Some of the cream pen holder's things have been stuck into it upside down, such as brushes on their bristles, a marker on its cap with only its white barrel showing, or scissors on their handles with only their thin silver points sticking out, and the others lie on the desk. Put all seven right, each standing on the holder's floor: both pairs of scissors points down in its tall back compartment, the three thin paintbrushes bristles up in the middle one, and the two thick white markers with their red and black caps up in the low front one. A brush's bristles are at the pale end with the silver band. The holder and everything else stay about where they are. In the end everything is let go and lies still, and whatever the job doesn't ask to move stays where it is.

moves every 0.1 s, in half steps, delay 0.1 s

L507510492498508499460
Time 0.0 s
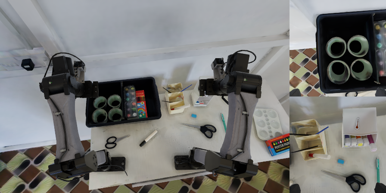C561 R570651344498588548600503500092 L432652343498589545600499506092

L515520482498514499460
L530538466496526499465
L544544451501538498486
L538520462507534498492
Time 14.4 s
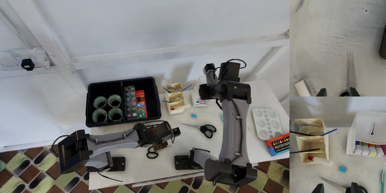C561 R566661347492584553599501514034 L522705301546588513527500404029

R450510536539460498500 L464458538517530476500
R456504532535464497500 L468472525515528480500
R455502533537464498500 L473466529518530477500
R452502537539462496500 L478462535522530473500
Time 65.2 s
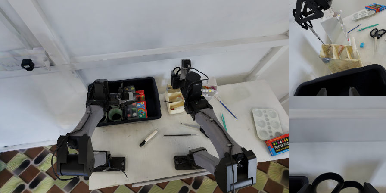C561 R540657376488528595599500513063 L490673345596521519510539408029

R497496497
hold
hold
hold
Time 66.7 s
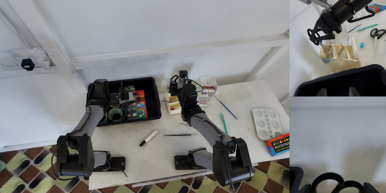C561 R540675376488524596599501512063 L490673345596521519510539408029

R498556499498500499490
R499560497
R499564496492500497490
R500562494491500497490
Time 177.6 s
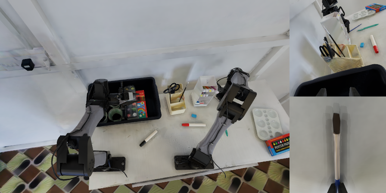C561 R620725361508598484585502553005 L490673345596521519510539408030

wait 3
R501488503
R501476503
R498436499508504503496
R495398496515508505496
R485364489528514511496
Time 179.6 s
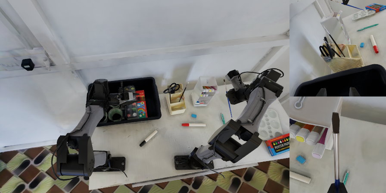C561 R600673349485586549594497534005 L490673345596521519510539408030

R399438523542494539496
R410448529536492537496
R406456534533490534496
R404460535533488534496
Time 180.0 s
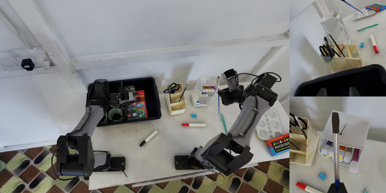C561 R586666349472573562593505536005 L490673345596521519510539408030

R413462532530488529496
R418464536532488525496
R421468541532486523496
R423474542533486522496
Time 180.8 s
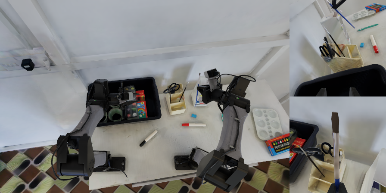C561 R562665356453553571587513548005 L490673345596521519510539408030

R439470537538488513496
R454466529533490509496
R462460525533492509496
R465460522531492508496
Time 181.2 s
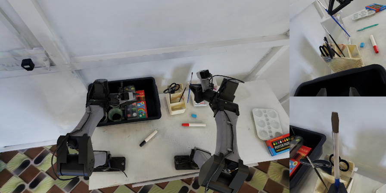C561 R554666360448543574584511553005 L490673345596521519510539408030

R461468516528490510496
R463466515527490509496
R470466513525492508496
R473466510525492506496
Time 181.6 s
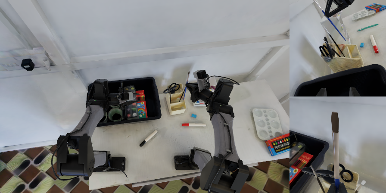C561 R550666361445536575582509556005 L490673345596521519510539408030

R475466506523492506496
R473468504523492506496
R472468503521492507496
R478470503519492506496
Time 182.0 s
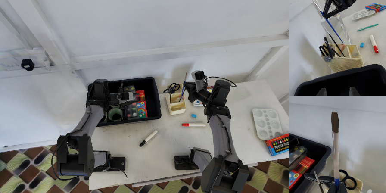C561 R547665362443530576581507558005 L490673345596521519510539408030

R485470506515494505496
R491472503514496503496
R491476503512496502496
R491478501509496503496
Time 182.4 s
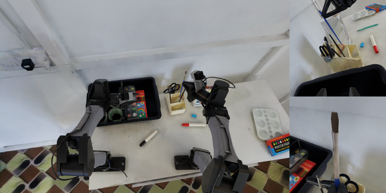C561 R546664362442527577581506559005 L490673345596521519510539408030

R491478501509496503496
R492482499508496503496
R492486499506496502496
R494492498
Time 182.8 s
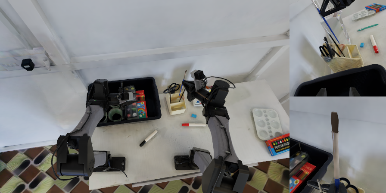C561 R545662363441524577580504560005 L490673345596521519510539408030

hold
hold
hold
hold
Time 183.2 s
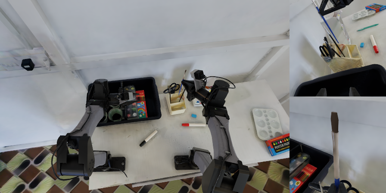C561 R544661363440523577579504561005 L490673345596521519510539408030

R500514500
R500526500498498499496
R500550500503498499496
R501564503506498500496
R503576505506500500496
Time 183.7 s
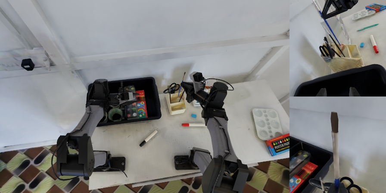C561 R544666362439523576579505561005 L490673345596521519510539408030

R505572510507500498496
R506564513507502498496
R508554513509502499496
R507540511509502499496
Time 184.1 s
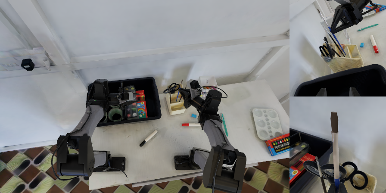C561 R543680361439523576578506562005 L490673345596521519510539408030

R507532511505502497496
R507526511
R508528509501502498496
R506534506
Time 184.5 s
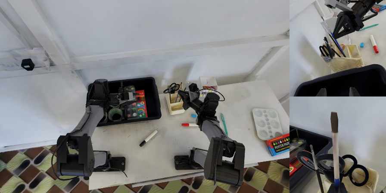C561 R543685362439522576579504562005 L490673345596521519510539408030

R506530506497502497496
R506526506
R506526506
R505530504
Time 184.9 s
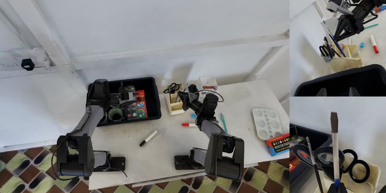C561 R543688362439522576579505562005 L490673345596521519510539408030

R505532504
R505526504
R506518506
R506512506
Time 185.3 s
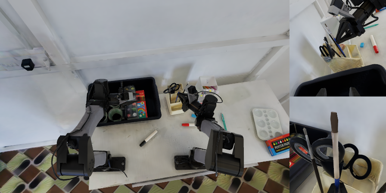C561 R543690362439522576579505562005 L490673345596521519510539408030

R505514504
R505514504
R505514504
R505514504
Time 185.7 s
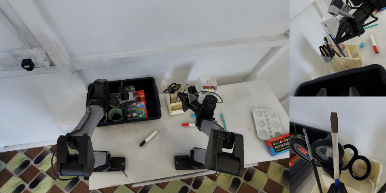C561 R544691362439522576579505562005 L490673345596521519510539408030

R505510504499502497515
R505504504499502497515
R504500501501502498512
hold
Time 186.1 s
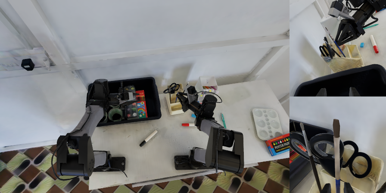C561 R544692362439523576578504562018 L490673345596521519510539408030

hold
hold
hold
hold
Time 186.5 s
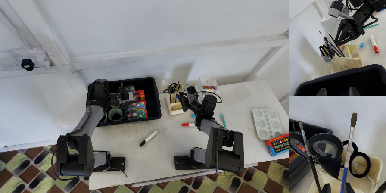C561 R544692362439523576579504562018 L490673345596521519510539408030

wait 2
R511496487
R521492475498500499500
R524496466494498492500
R517502461491496484500
R501518460483490475500
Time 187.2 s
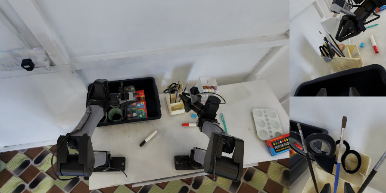C561 R548690360443525578581500559018 L490673345596521519510539408030

R493524464479490468500
R494524466477488461500
R495528465477488454500
R493532458475486454500
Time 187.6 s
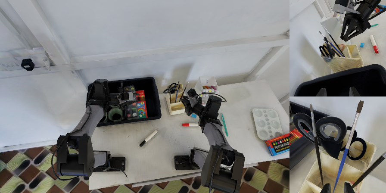C561 R548692355445539574578492562018 L490673345596521519510539408030

R493534451474484453500
R497530446474482453500
R500524443474482453500
R505522441474480453500
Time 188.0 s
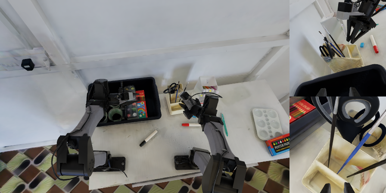C561 R547697349452558565570481569018 L490673345596521519510539408030

R508522439474478453500
R514522439471478454525
R518520441471478454525
R523520444470478456514
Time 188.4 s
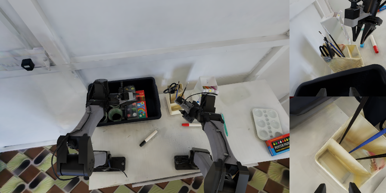C561 R548700342461575553558475578036 L490673345596521519510539408030

R529522446470478456500
R534526450468478458500
R535528453466478457500
R536528455465478459500
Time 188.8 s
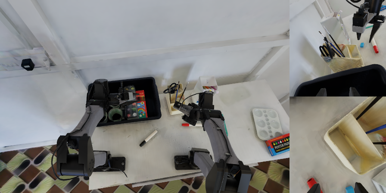C561 R552704336474588540544473586043 L490673345596521519510539408030

R536526457465476459500
R535524459465474459500
R530524462467474461500
R523514470474480472500
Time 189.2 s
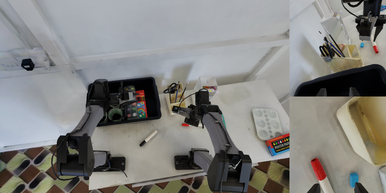C561 R557708332489596526529478593043 L490673345596521519510539408030

R520512473473480474500
R517510476475480475500
R514510477474482477500
R515510475474482477500
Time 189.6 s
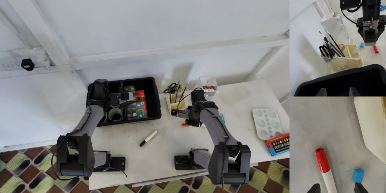C561 R559711330500599516517484597043 L490673345596521519510539408030

R514510477474482477500
R511508479475480475500
R511508479474482477500
R513506479476484477500
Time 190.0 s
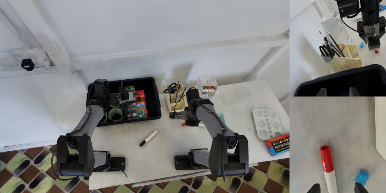C561 R560714329509599509506491599043 L490673345596521519510539408030

R513500481480490483500
R508496482485494489500
R508494482485496493500
R506494481487496496500
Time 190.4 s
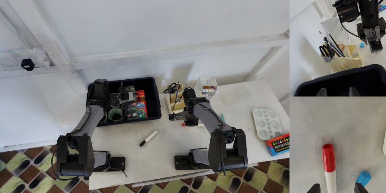C561 R561715329515599505501494600043 L490673345596521519510539408030

R504494480487498496500
R504494480487498496500
R504496482489498496500
R501498484491500497500
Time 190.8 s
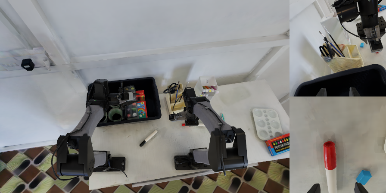C561 R561715329516599504500496600043 L490673345596521519510539408030

R500500487492500499500
R501500492
hold
hold
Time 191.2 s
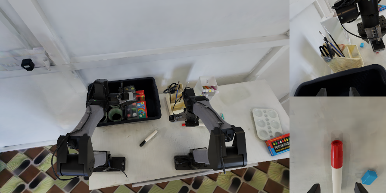C561 R562714327517598499500501600043 L490673345596521519510539408030

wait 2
R499514502
R502528501502502501500
R502528501
R503536499
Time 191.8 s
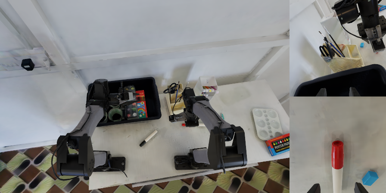C561 R562715327517598499500501600043 L490673345596521519510539408030

R503538499502504501500
R503540499
R504532501
R503528503
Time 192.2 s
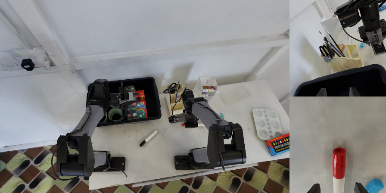C561 R562719326517598498500502600043 L490673345596521519510539408030

R503528503
R503532499
R503528497
R503526499
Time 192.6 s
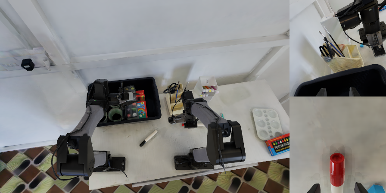C561 R562721327517598499500502600043 L490673345596521519510539408030

R503524499
R503524497
R503520497
R503516497
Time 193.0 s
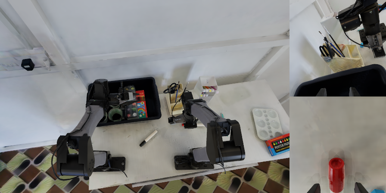C561 R562723327517598499500501600043 L490673345596521519510539408030

R503514497
R504514495
R504514495
R503512497
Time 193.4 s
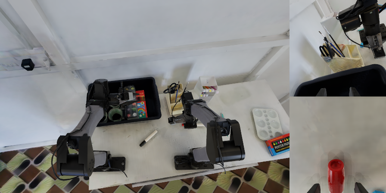C561 R562723327517598499500501600043 L490673345596521519510539408030

R502508501
R499504502
hold
hold
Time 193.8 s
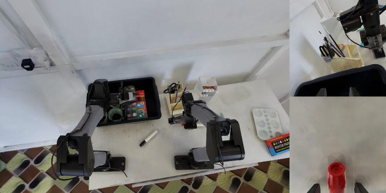C561 R562725327517599500501500600043 L490673345596521519510539408030

R501500498500500500460
R501500498500500500460
R501500498500500500477
R501500498500500500483
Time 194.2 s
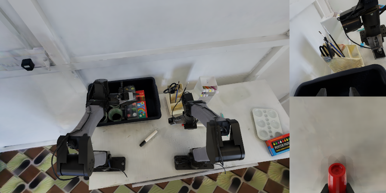C561 R562725327517599500501500600017 L490673345596521519510539408030

R501500498500500500483
R501498498500500500483
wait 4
R500488500
R500478500
R498450499504506508490
R496422501508510513490
R491416508515516524490
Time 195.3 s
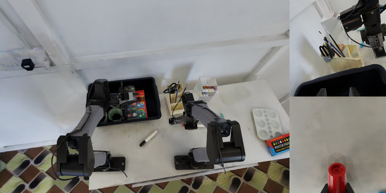C561 R563723326517599500502500600017 L490673345596521519510539408030

R485424508518520534490
R478444501518520540490
R473450504521520543490
R466452512525518544490
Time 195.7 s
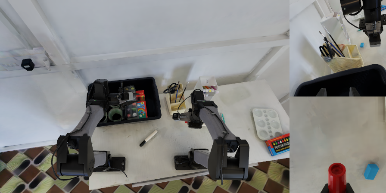C561 R564713326505599509515490598017 L490673345596521519510539408030

R465454516527518545490
R463456517528516548490
R460456518530516548490
R456450525533514547490
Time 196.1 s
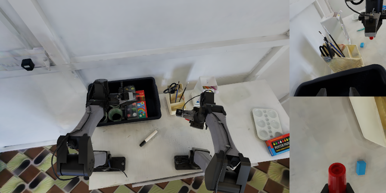C561 R562707328488597523528481594017 L490673345596521519510539408030

R453444533535512548490
R449436540536512550490
R447430545538512551490
R441424550537510553490
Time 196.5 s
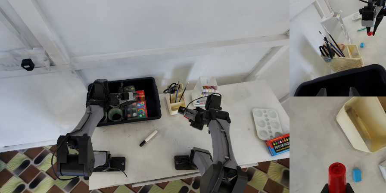C561 R557702329473589536541477588017 L490673345596521519510539408030

R438418553537510554490
R435414554534508556490
R435410554531508557490
R436410552533506558490
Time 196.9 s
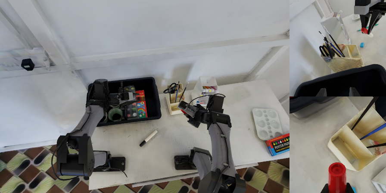C561 R551694334458576549553476582017 L490673345596521519510539408030

R439410551533506560490
R443414550533504560490
R448412554533502558490
R455418552531500551490
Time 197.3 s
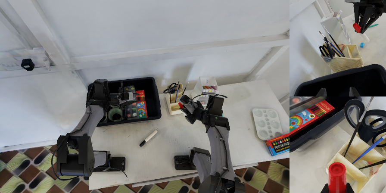C561 R544687340445559559564484575017 L490673345596521519510539408030

R461424548530496544490
R467428542528494535490
R471436537526492530490
R473444529523492525490
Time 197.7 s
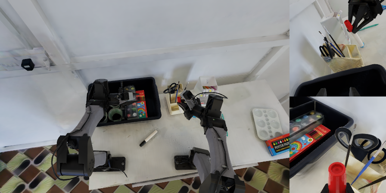C561 R541682345438544565570492571017 L490673345596521519510539408030

R474450527520490522490
R475452525521490520490
R475454525519488519490
R477458518518490515490
